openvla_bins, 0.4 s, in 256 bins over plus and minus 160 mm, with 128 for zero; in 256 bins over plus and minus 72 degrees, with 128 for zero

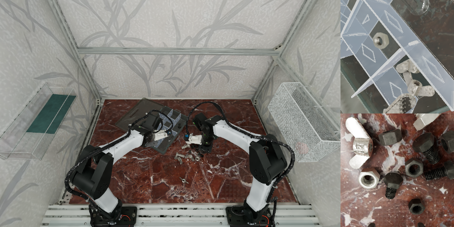R 180 194 891, 0 61 79, 31 -76 58, 35. L -101 129 914, 3 15 99, 21 97 -16, 17. Camera 886, 0 -63 -77

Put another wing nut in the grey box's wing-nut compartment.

127 128 128 128 127 128 98 127 128 129 127 128 128 0
